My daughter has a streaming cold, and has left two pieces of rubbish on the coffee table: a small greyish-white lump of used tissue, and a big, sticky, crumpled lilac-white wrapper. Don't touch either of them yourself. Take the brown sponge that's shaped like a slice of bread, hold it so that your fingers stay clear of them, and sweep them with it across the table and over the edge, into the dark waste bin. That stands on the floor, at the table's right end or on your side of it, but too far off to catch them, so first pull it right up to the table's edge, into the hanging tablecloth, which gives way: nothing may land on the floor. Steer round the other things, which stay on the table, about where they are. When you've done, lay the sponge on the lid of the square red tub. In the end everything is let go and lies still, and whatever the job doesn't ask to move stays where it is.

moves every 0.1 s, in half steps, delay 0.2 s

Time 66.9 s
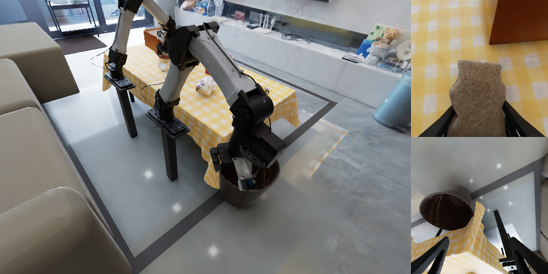C543 R530626349496599515403499477095 L437631588464579549583504555063

L538452476506556497490
L541456476506558497490
L544454477506558495490
L548452478509558492490
L549454477509560492490
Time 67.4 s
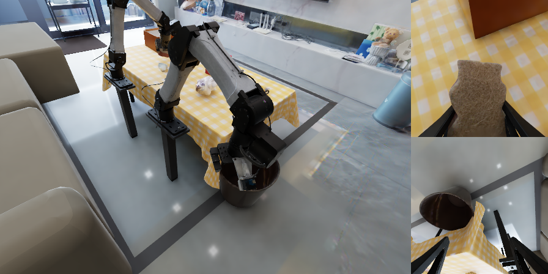C543 R530626349496599515403499477095 L441625581480580556597506526063

L551456475509560492490
L552458474509560492490
L554458473509560492490
L552458471509560492490
L554460470508560490490
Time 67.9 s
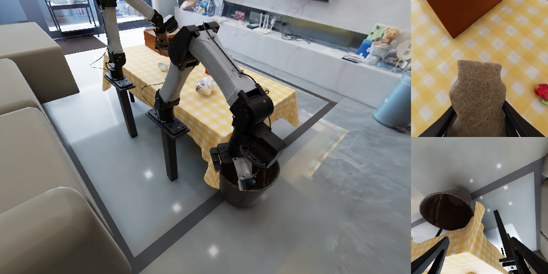C543 R530626349496599515403499477095 L446622574502581558599505491063

L552460468508560490490
L554460467508560490490
L554462464509560489490
L556462463508560488490
L554462461508562488490
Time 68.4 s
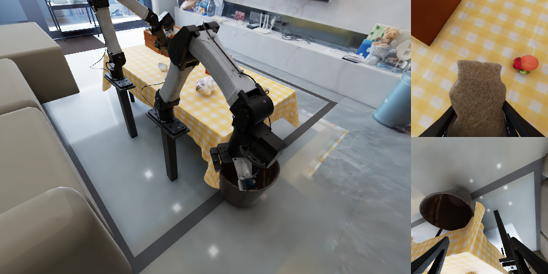C543 R530626349496599515403499477095 L452619567522582552590503457063

L556460463508562488490
L554460461508562488490
L553462460509562486490
L551464458508562488490
L550464457508562488490
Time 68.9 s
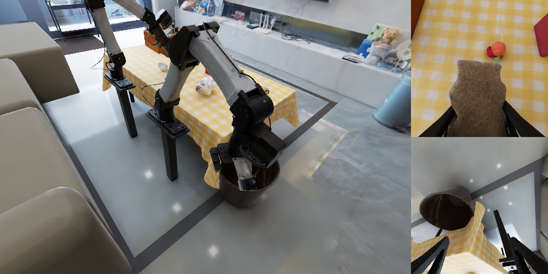C543 R530626349496599515403499477095 L458618560539583540571501429063

L552464456508562488490
L552462456506562486490
L552460456506562486490
L554456456506562486490
L554458456506562486490
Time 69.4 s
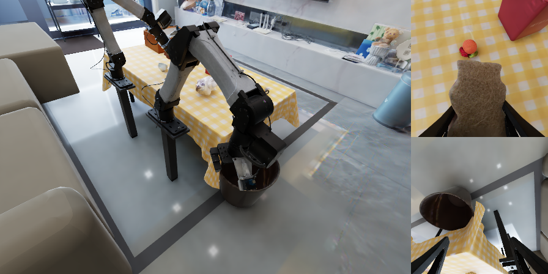C543 R530626349496599515403499477095 L463617551551583523542499409063

L555464453505564487490
L550470451503564489490
L549470450503564489490
L549468450502564487490
L548468448502564487490
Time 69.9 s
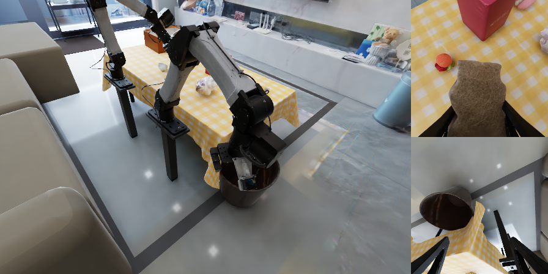C543 R530626349496599515403499477095 L469615544557582503509497400063

L546470447502564487490
L544472447502562487490
L541474444501562489490
L539476445501562489490
L539476445498562489490
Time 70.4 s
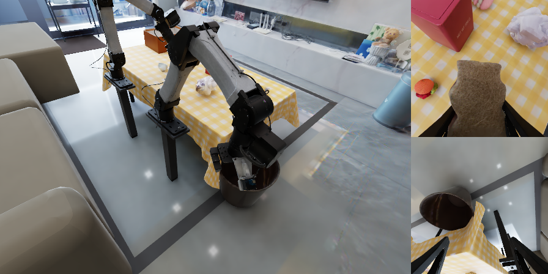C543 R530626349496599515403499477095 L475614536555582482473497404063

L538476444498562489490
L537476442498562489490
L534478439496562490490
L533480438496556490490
L530482440495548491490
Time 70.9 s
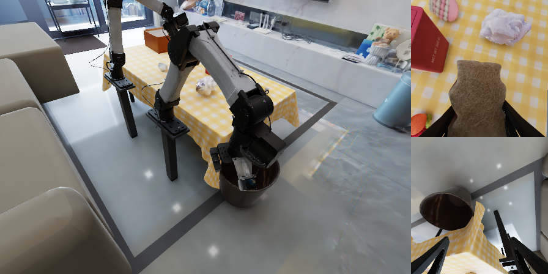C543 R530626349496599515403499477095 L482613528546581463441497419062

L524482446495538491490
L522482456495528491490
L522482461495520491490
L521484467495514494490
L523484468495510494490
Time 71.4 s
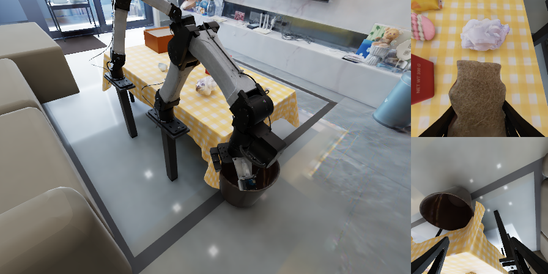C543 R530626349496599515403499477095 L486614521538580454425497434062

L521484473495508494490
L522484474493506493490
L524484476495504491490
L522484477495504491490
L522482483495502491490
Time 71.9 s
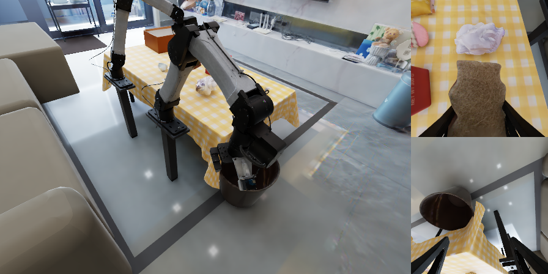C543 R530626349496599515403499477095 L487614517535581452422497438062

L520482487495502494490
L517482489495500494490
L517482489493500493490
L516482488495500491490
L515484489496500493490
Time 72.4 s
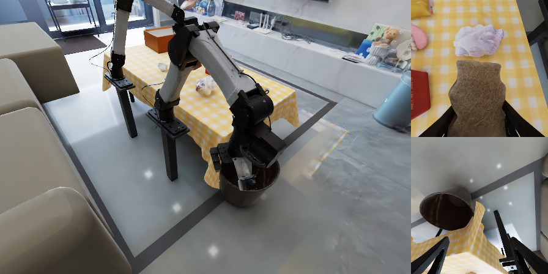C543 R530626349496599515403499477095 L488614516535580452421497438062

L513486494497502494490
L509488498
L504492502
hold
L496504501
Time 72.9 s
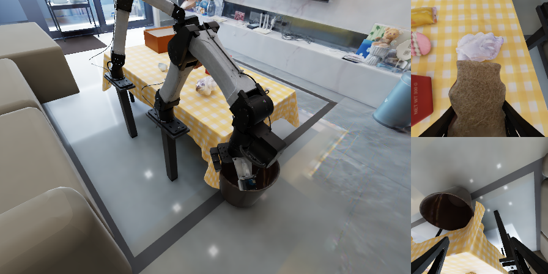C543 R530626349496599515403499477095 L490612515537578450421498439062

L496504501
L496504501
L496504501
L497502500
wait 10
L499510501
L500518500
L501538499
L506554497
L509574498
L514586498
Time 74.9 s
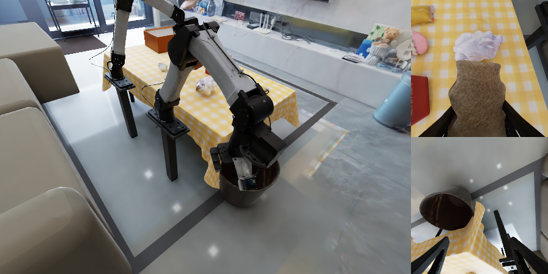C543 R530626349496599515403499477095 L489616514536578449421497439062

L520584492
L527578491503498494490
L539558481503500494490
L551544473505502493490
L563524462503508494490
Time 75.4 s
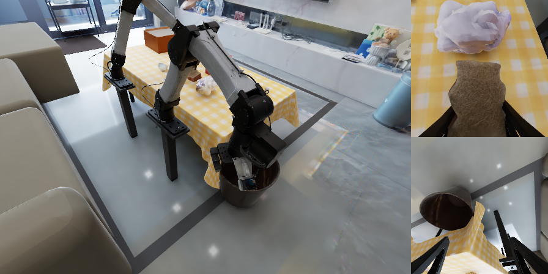C543 R530626349496599515403499477095 L489632511534578448420495440062

L571510457503512494490
L580498454503516494490
L576496450502518496490
L565500444501518499490
L554502437500518503490
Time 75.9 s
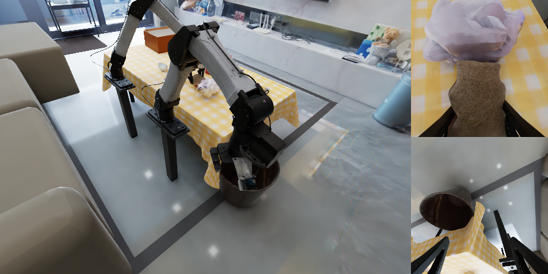C543 R530626349496599515403499477095 L502635502532578445414499449062

L547502433501516504490
L546502431501516504490
L541502430501512504490
L539504430501508504490
L534506428
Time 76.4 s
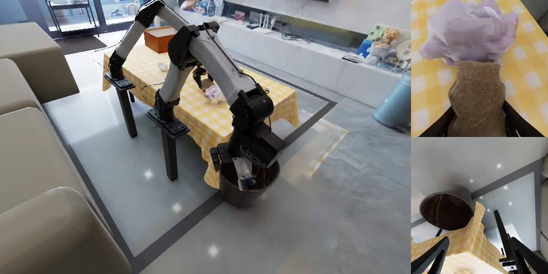C543 R530626349496599515403499477095 L513635488525577442408500461062

L534506428
L536506427501494504490
L539504427503490503490
L539504427501486501490
L542502424503484500490
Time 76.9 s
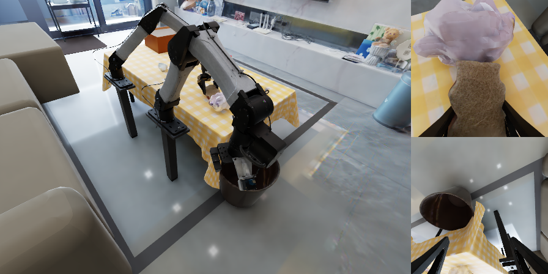C543 R530626349496599515403499477095 L517636472520578441407497465062

L545500424501478499490
L547500424501474499490
L547500424502470496490
L550498424502466496490
L552498423502460496490
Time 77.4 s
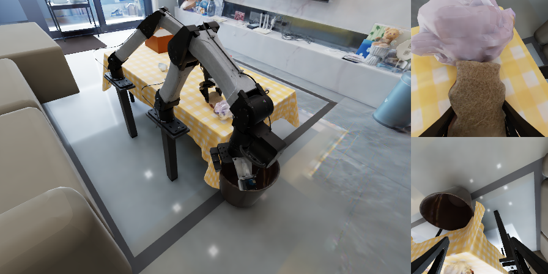C543 R530626349496599515403499477095 L521636455523579443409496458062

L553498422500456494490
L555498423500454494490
L559500425500454494490
L568500432500460494490
L572500437500464494490
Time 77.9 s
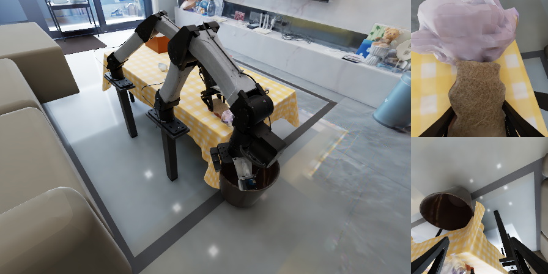C543 R530626349496599515403499477095 L526636439533580450419497441062

L566500453499472496490
L555498469501480499490
L536484489503486500490
L520470501503488500490
L501454513503490503490
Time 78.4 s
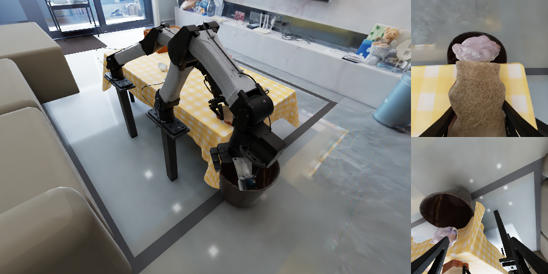C543 R530626349496599515403499477095 L537635427541578453426499433062

L495438515503492500490
L501424513500494494490
L507412510499494490490
L514410506496494487490
L517418504496494484490
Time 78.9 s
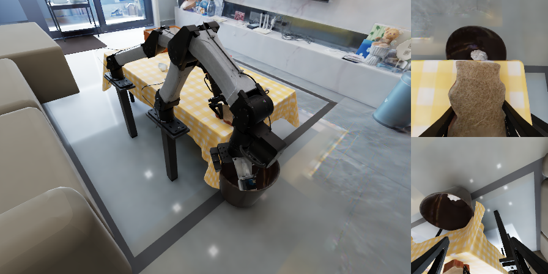C543 R530626349496599515403499477095 L533635429536583456427495431062

L520430501496494484490
L520438501498496486490
L520442501496494487490
L520442501496494487490
L520444498496496487490
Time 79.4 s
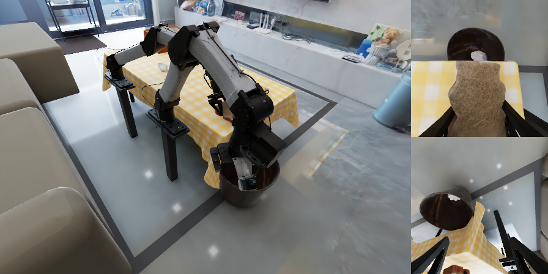C543 R530626349496599515403499477095 L533631430536582456427496431062

L517450498496496487490
L514466498498498491490
L506490500
L503508500
L497522500
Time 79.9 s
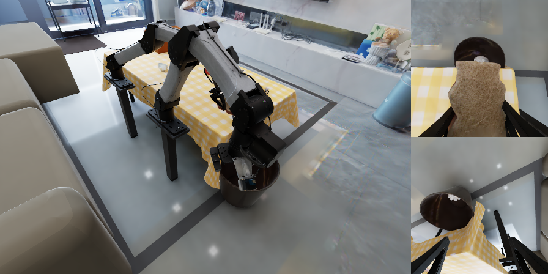C543 R530626349496599515403499477095 L536622429543579456429499430062

L497522500
L497520500
L497520500
L497520500
L497520500
L497520500
L499518501
L499518501
L499514501
L497506500
hold
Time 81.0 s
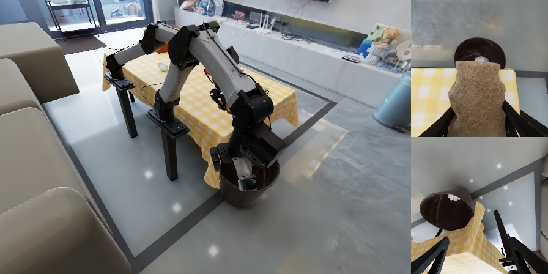C543 R530626349496599515403499477095 L536624429542580456429499430062

L500496500
L500496500
L496490504
L492486510
L479478522
L472454534
L467420547495498488490
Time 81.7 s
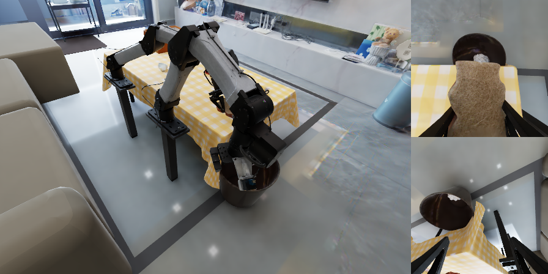C543 R530626349496599515403499477095 L533630431538582458429497430062

L472394553492496480490
L469396555491496478490
L466412555492496480490
L462434556494498484490
L456446559495498486490
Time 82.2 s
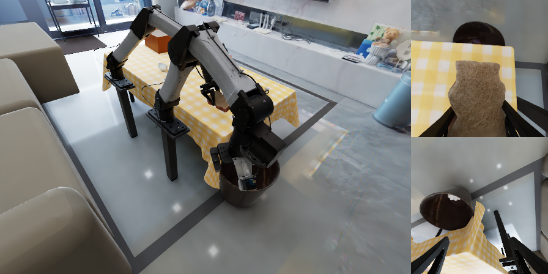C543 R530626349496599515403499477095 L522623442539583460432497427062

L455450560495498486490
L453446559495498486490
L455444557494498484490
L454446556494498484490
L451452559494498487490
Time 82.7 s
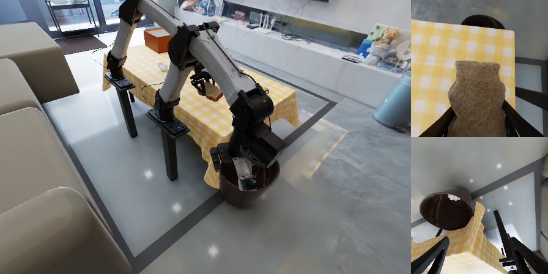C543 R530626349496599515403499477095 L511620456541583462435497424062

L451456559495498488490
L448460558496498490490
L445464558498498489490
L442466558498498489490
L442468558496498490490
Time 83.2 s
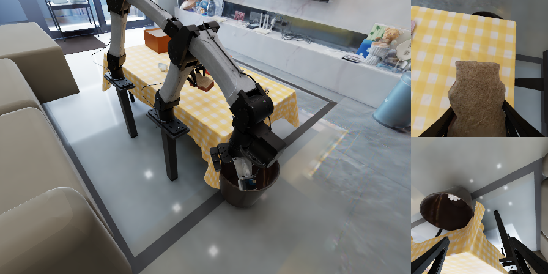C543 R530626349496599515403499477095 L500617469544582463439497420062

L445470558496500490490
L444472557498500491490
L441476557498500491490
L435478556499500493490
L432484556
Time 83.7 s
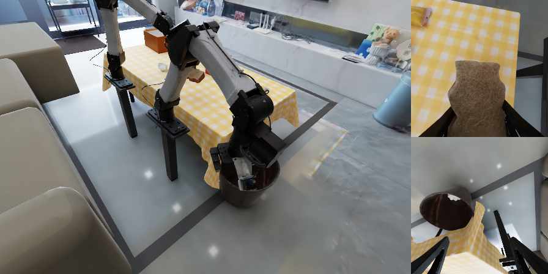C543 R530626349496599515403499477095 L489614482548580465444498417062

L429486556497502497490
L428490555497502497490
L427492553499502499490
L427494550499502499490
L426494549
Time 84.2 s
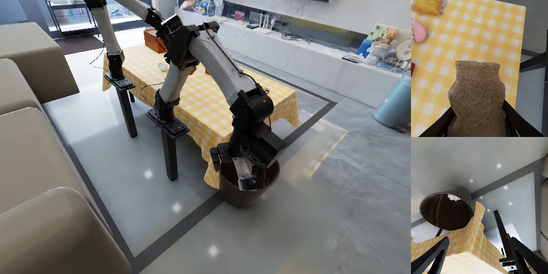C543 R530626349496599515403499477095 L478612497552580468449499414062

L424496547497504500490
L423498546497504500490
L423498543496504498490
L423502540496506498490
L425502539496506498490
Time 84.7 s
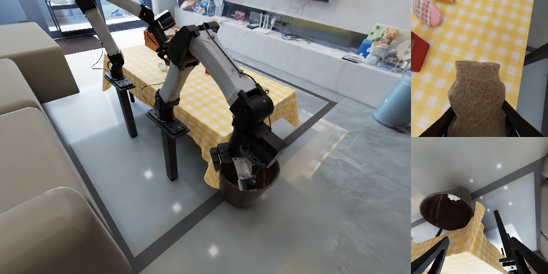C543 R530626349496599515403499477095 L466611511554579472454500411062

L426502538494508500490
L425502536494508500490
L425500533496508498490
L429498532494508497490
L433498534496508496490
